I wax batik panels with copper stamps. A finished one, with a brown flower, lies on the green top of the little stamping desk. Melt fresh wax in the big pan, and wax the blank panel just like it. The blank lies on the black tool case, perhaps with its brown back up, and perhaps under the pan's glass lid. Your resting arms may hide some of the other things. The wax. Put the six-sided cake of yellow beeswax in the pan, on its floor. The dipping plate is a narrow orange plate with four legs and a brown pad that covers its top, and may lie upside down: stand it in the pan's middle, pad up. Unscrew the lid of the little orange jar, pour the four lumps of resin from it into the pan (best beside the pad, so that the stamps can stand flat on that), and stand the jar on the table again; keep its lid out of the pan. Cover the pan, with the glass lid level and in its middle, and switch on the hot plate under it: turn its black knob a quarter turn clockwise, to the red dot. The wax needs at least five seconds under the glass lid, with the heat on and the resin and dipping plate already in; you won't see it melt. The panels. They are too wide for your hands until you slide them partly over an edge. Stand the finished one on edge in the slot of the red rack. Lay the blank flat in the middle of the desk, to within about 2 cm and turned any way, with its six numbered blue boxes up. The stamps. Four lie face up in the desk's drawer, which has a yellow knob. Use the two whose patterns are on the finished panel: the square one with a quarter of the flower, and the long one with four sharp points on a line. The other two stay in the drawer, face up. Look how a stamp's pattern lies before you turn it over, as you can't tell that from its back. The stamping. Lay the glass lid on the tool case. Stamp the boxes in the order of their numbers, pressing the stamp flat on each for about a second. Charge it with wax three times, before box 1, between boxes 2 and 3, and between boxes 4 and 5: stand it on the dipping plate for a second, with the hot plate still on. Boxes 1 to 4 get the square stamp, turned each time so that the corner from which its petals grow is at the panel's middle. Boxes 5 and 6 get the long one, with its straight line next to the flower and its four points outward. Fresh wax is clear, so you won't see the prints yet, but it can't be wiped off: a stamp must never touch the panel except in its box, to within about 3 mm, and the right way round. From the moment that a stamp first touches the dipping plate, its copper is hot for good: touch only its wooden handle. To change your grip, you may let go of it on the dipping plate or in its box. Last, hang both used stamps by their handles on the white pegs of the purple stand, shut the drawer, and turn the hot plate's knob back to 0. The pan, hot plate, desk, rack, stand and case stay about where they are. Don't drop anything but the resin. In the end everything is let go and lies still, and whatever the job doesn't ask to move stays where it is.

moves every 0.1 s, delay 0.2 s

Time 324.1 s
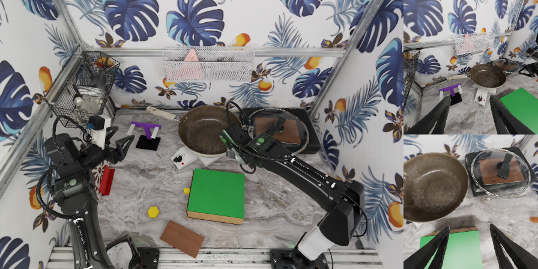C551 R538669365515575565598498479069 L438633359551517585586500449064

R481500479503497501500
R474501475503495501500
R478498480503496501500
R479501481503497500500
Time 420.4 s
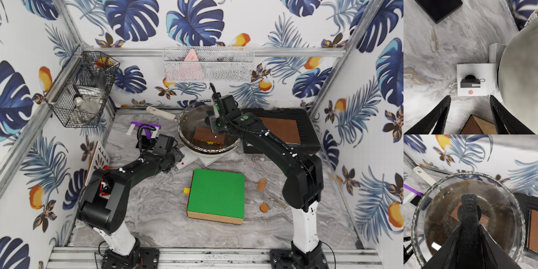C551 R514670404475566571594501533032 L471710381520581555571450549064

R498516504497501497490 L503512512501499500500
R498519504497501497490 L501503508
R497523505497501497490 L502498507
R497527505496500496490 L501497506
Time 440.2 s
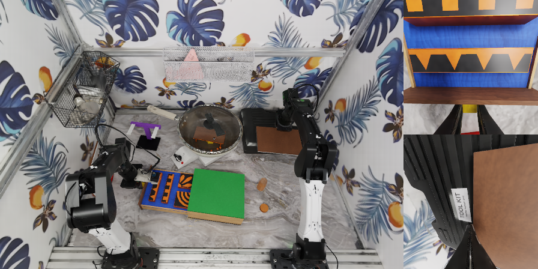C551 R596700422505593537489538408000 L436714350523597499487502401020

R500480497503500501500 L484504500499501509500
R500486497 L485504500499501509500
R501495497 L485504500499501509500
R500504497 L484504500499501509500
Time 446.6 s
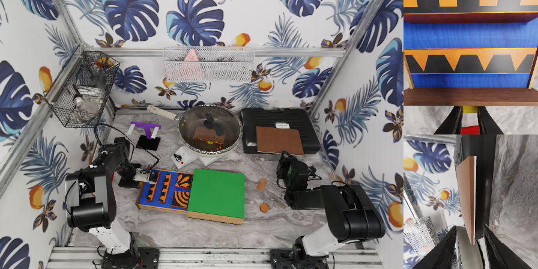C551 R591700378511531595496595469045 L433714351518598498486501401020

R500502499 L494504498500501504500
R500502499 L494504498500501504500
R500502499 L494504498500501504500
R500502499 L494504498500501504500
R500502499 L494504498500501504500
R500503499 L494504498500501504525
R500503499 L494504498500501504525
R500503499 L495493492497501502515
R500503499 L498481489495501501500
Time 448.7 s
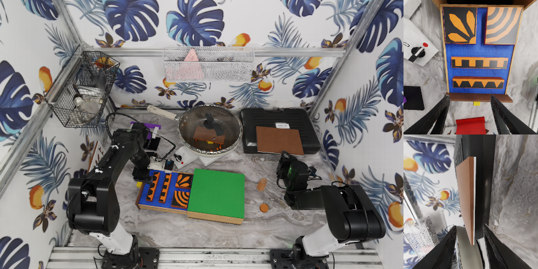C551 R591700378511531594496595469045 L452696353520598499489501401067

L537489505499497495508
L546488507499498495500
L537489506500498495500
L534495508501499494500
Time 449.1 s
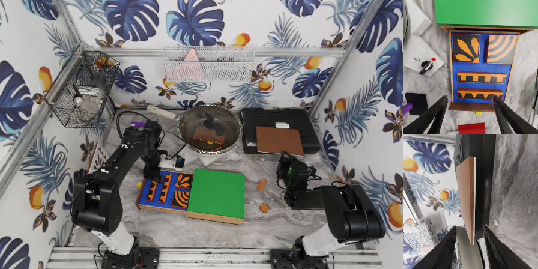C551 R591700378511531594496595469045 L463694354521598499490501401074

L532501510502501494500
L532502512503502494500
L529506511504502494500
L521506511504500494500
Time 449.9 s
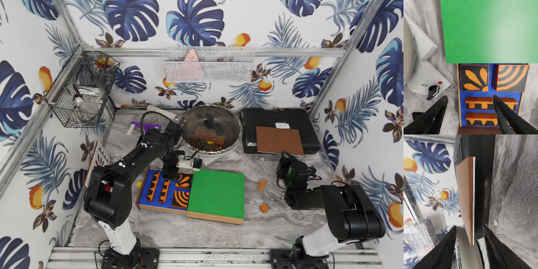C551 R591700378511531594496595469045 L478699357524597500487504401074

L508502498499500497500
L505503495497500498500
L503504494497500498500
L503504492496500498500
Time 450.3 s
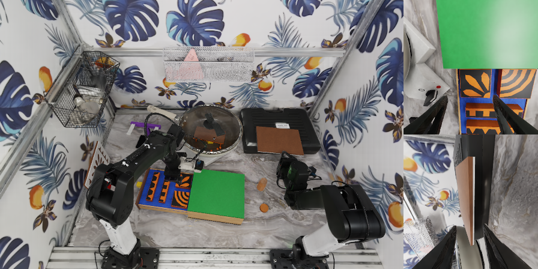C551 R591700378511531594496595469045 L480702357525597500486504401074

L503503493497500498500
L504499496498500497500
L504498498498500497500
L505497498499500497500
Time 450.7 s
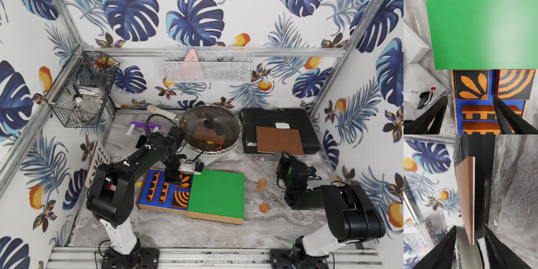C551 R591700378511531594496595469045 L479704355524597498486501401074

L505497499499500497500
L505497499499500497500
L504497499
L503497499
L502498500
L501498500
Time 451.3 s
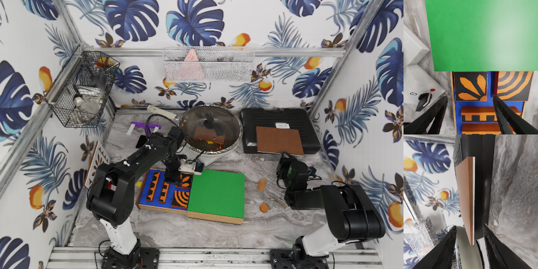C551 R591700378511531594496595469045 L480704355525597497486501401074

hold
hold
hold
hold
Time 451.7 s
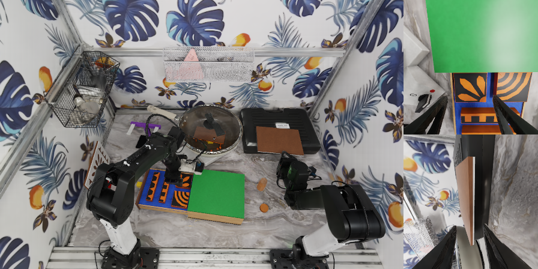C551 R591700378511531594496595469045 L480704354526596497486500401074

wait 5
R500499505501500500500 L501501503
R500499511502499500500 L503503505502500499500
R501501518 L504508504
R502502522 L505512503
R503502524 L504516501
R504502524 L503520499
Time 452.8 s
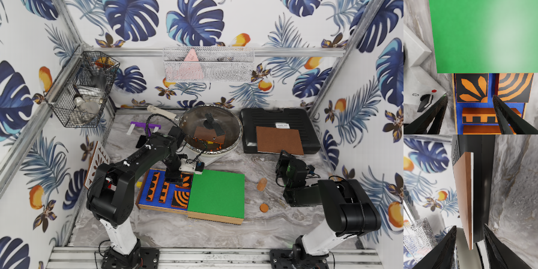C551 R591702382511533594496595468045 L481704355527596498486502401074

R504500519502500500500 L503522499
R504499513 L503522499
R503497507 L502519497498501501500
R502500503 L499517495
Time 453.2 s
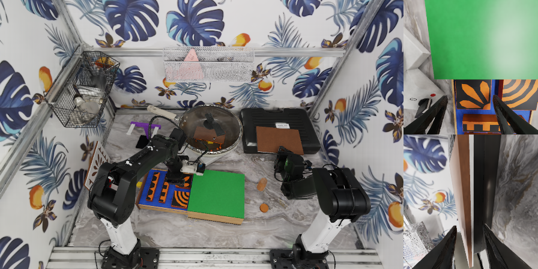C551 R592704389511532594496595468045 L482707355527596499486503401074

R502499500499500499489 L499513496
R502498499498501499489 L498511496
R502493499499501499482 L499509497
R502487499499500499488 L499509497
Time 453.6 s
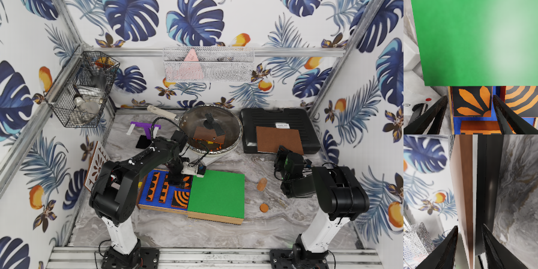C551 R592705390511533594496594467037 L483709355527596498486502401074

R501485499501500499494 L499509497
R501487498500500499488 L498509497
R501487498500500499488 L499508497
R501484499501500499493 L499505499
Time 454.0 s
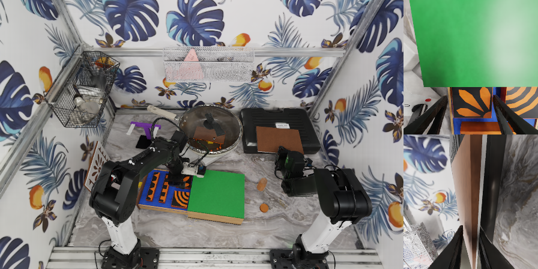C551 R592703390511534593496594466021 L483710355527596498485502401074

R501489497499500500484 L500502500499500501460
R501494496497500500486 L500501501500500501460
R501501494495500500489 L500500500500500501460
R502508493493501500490 L500500500500500501460
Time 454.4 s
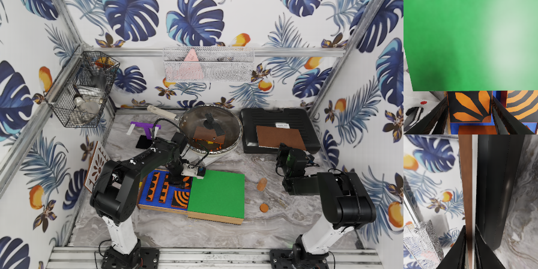C551 R592696391511528595496596472011 L482712354526596497485501401064

R501508493494501500490 L500500500500500501460
R501509493494500500490
R502509493495500500490
R502509493495501500490
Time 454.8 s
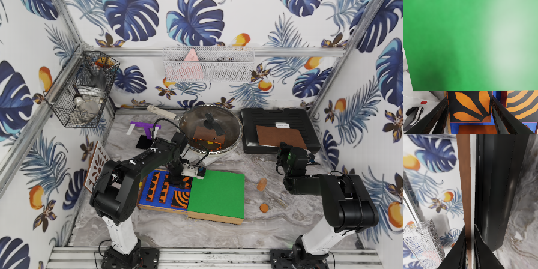C551 R592694391511529595496596471010 L482712354526596497485501401064

R502509494495501500490
R501509494495500500490
R501510495495500500490
R501510495496500500490
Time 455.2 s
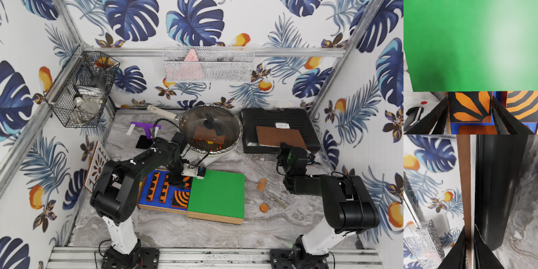C551 R592694391511530595496596471010 L482712354526597497485501401064

R501510496496500500490
R501510496496500500490
R501509496497500500490
R501508497
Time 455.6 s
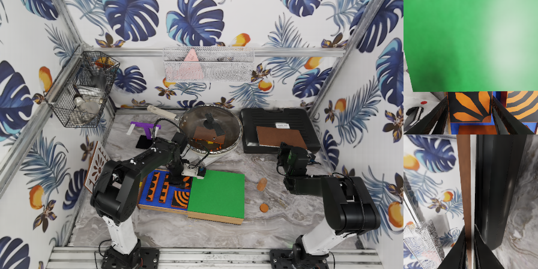C551 R592694391511530595496595470010 L482712354526597497485501401064

R501508497
R501508497
R500507498
R500507498
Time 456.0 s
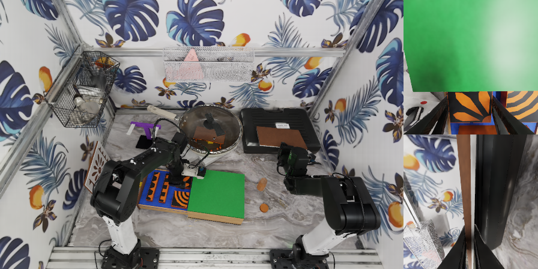C551 R592694391510530595496595470010 L482712354526597497485501401064

R500507498
R500507498
R500507498
R500507498
R500506499
R500506499
R500506499
R501506499
R500506499
R500506499
R500506499
R501506499
R501505499
R500506499
R500501500499501500490
R501496501500501500490
R501494498497501500490
R501493496493501500490
R500478497497499496490
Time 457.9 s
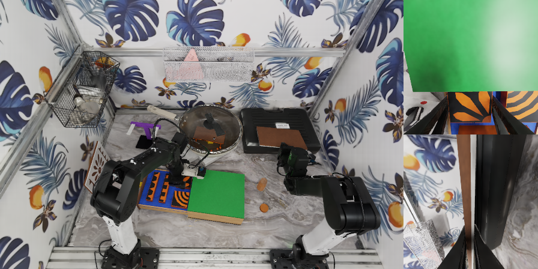C551 R592694390510530595496595470010 L482712354526597497485501401064

R500465498502498493490
R499465500505497492490
R498459503510494485490 L499496501501500499490
R497452506515491478490 L498492501502500498490
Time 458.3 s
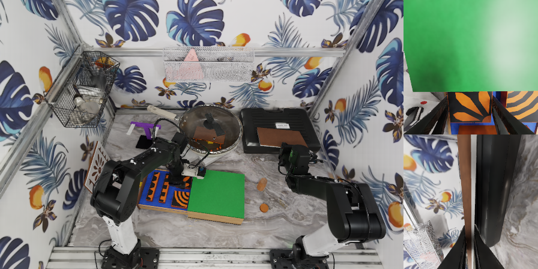C551 R592692389511536593496593465010 L482712354526597497485501401064

R495446505519489473490 L497486501504499498490
R493442503522487470490 L497481501506499497490
R491440500523486469490 L496473502508499496490
R488439498524486468490 L494465502511498495490
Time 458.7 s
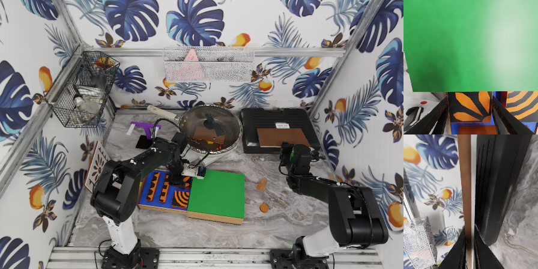C551 R592690388511533594510593466010 L482711354526597497485501401064

R486439496525486468490 L492459502513497494490
R484440494525485468490 L488456502514496493490
R482440492526485469490 L481455505515494493490
R480440490526485469490 L475454507516491493490
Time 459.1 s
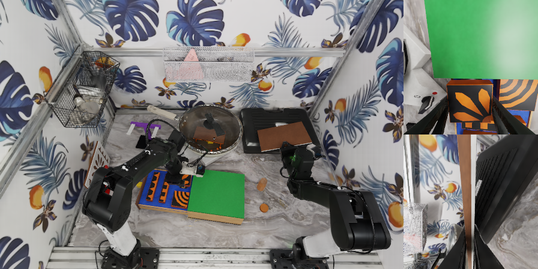C551 R591686386508525596535590474010 L482704354529596505486509401064

R481444493524487475490 L479465505513493495490
R481445492523487477490 L476468504512492495490
R479446491522487478490 L472470505511490495490
R478447489522487478490 L467469506512489495490
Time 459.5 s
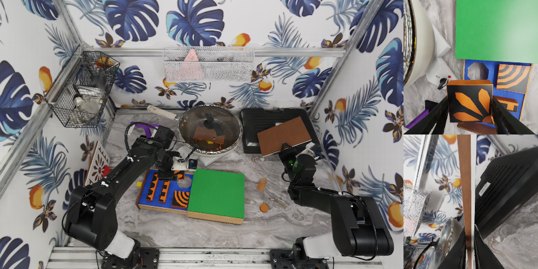C551 R589684383504518598556581483010 L475692356533593519494522403064

R475447486523486476490 L470469505512490495490
R472447484524484474490 L475472504512492496490
R469448480525483472490 L485481502508495497490
R467448479525482471490 L493487501506498497490
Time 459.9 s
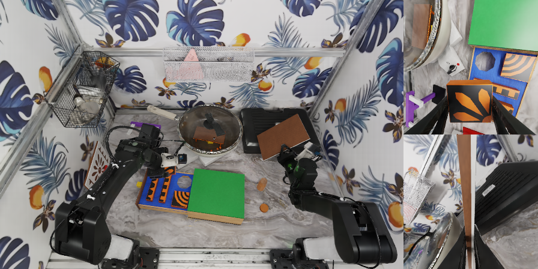C551 R587682379500514599570571490010 L466685358532590530506530405064

R465450477525482470490 L498490501505500498490
R464451476524482471490 L498490501505500498490
R464452475524482471490 L498490501505500498490
R464453474524481472490 L498490501505500498490
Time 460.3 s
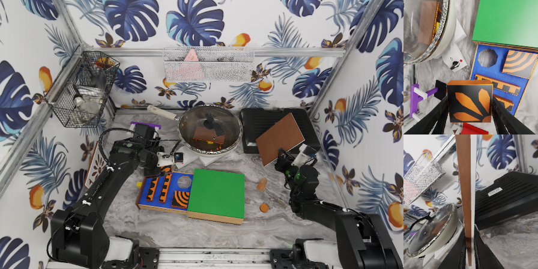C551 R581681373491510599585552503010 L464684358531589533509532406064

R465454474525481472490 L499491502505500498490
R464454473525481473490 L500493502504500498490
R464455472525481474490 L502496503503501498490
R464455471524481474490 L502498503
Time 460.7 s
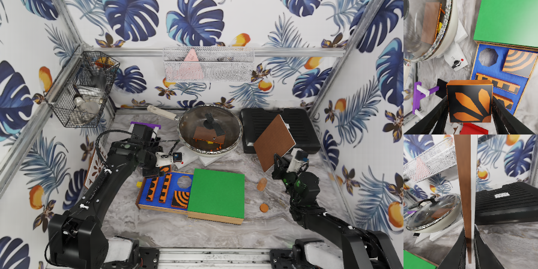C551 R575680366480509598595528517010 L463682357532588535510534406064

R467441473530483476490 L502499502
R468444472530483476490 L501499501
R470446473529484476490
R472448474529485477490
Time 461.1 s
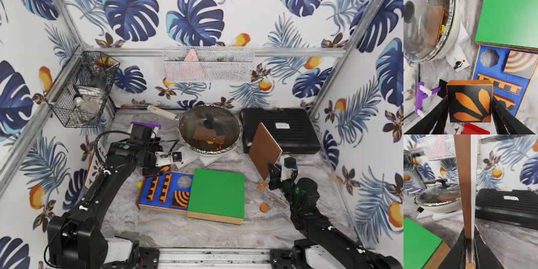C551 R566682357467514593594503533010 L463681358533587537510535407064

R473448474529485478490
R474448474529486479490
R475445475530487480490
R476441477531487481490
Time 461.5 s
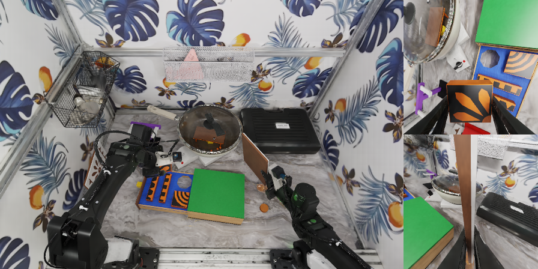C551 R558682349456518588585477548010 L463681358534587537510536407064

R478433480535488483490
R485422491535492493490
R489415499534494503490
R490416502530495509490
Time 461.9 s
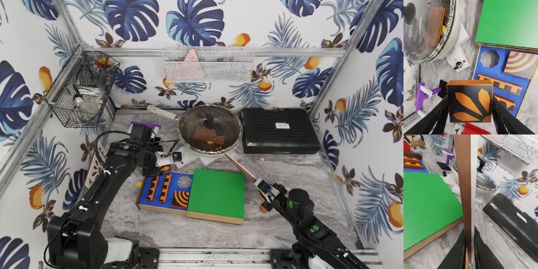C551 R553689340450531581566454559010 L463681358534587537510536407064

R490415503530495513490
R489414503529495514490
R488413503529495515490
R489417504528495515490
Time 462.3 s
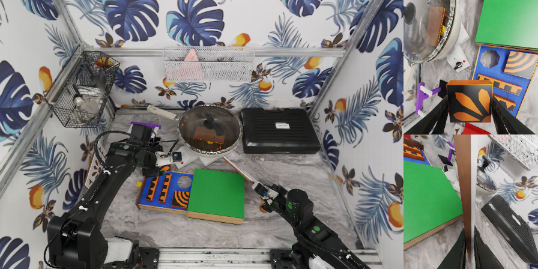C551 R553689340452534581561447559010 L463681358534587537510536407064

R492427504526497515490
R488442497524495506490
R484455491523493497490
R481461486522492490490
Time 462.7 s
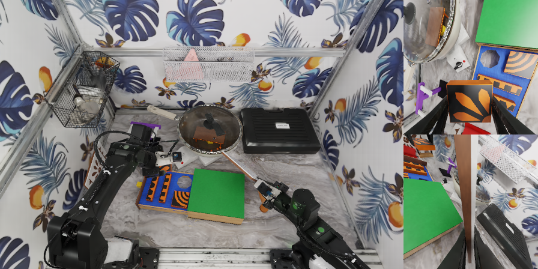C551 R550678339446522581561444556010 L463681358534587537510536407064

R484468487521494486490
R487475489519496483490
R488480491519497483490
R489483493518497483490
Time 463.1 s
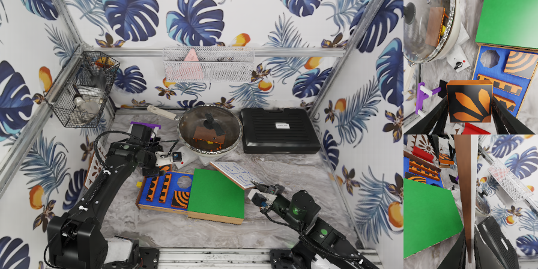C551 R542673332436520574543430556010 L463681358534587537510536407064

R489485495517497483490
R488487496517497482490
R487487497517497483490
R487488499517496484490
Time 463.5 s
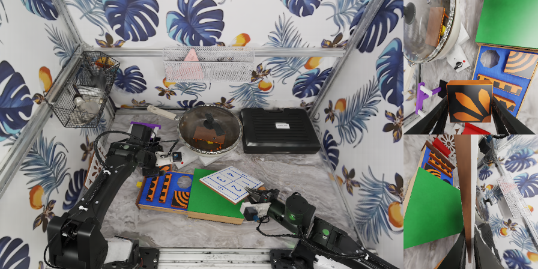C551 R537674326433528569518417552010 L463681358534587537510536407064

R488489502517496484490
R489489504516496485490
R487488505516495487490
R486488507516494489490
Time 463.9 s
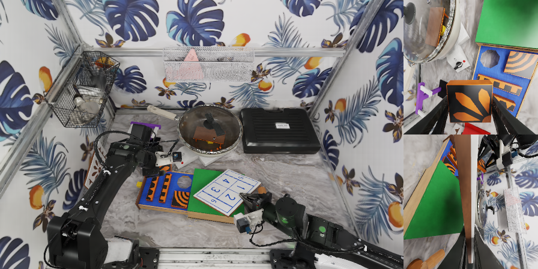C551 R533677322434539564490411544010 L463681358534587537510536407064

R482488511514496495490
R478487515513497502490
R476488518512499508490
R476486520511500512490
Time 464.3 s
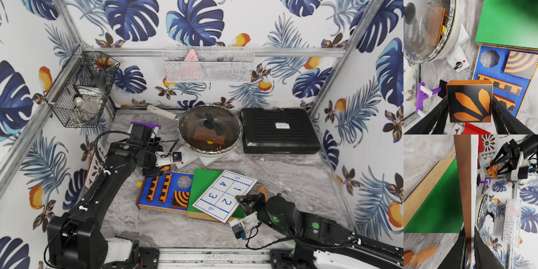C551 R530681321437548561469412536010 L463681358534587537510536407064

R479487519510501514490
R485486515508502513490
R489487512507502512490
R492485511506502511490
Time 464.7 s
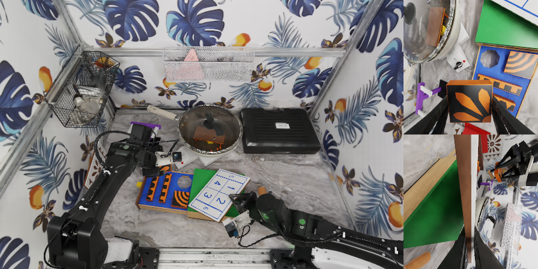C551 R526685324437548561465412533010 L463681358534587537510536407064

R494490510505503509490
R495494510505503508490
R496496510504503507490
R496496510504504507490
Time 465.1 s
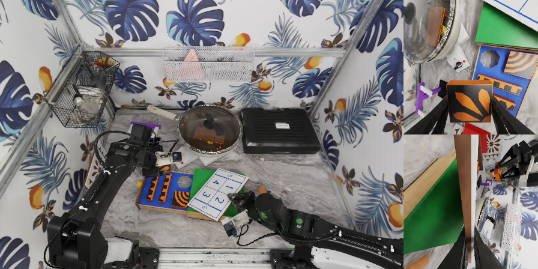C551 R525685325437547561465412532010 L463681358534587537510536407064

R497496510504504507490
R497496509504504507490
R498495508504503507490
R498495508503503506490
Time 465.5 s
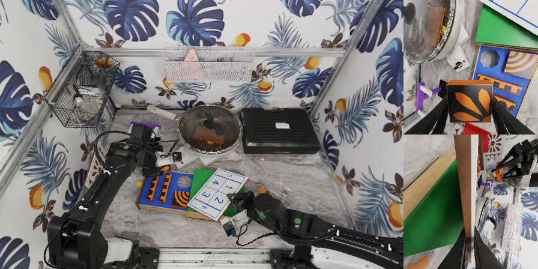C551 R524686325437547562465412532010 L463681358534587537510536407064

R498495508503503506490
R498495508503504506490
R498495507503503506490
R498494505503502506490
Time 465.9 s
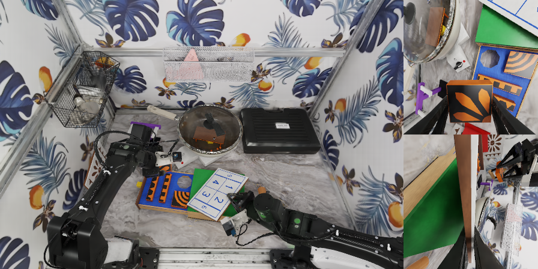C551 R524686326437547562466411531010 L463681358534587537510536407064

R498493504502502505490
R498492503502502504490
R498492503501501504490
R498492502501501503490
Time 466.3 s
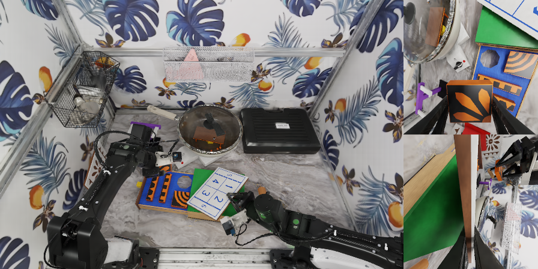C551 R524687327437544563468410531010 L463681358534587537510536407064

R497492502502500503490
R497493501502500503490
R498494501
R499496500
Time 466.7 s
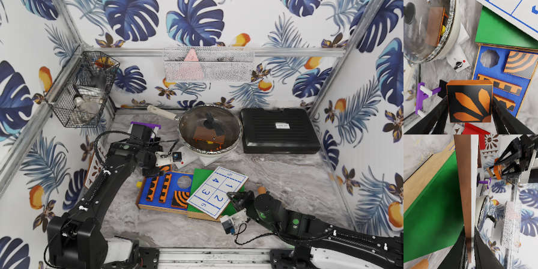C551 R524686327437543564470410531010 L463681358534587537510536407064

hold
hold
hold
R500499505501505501490
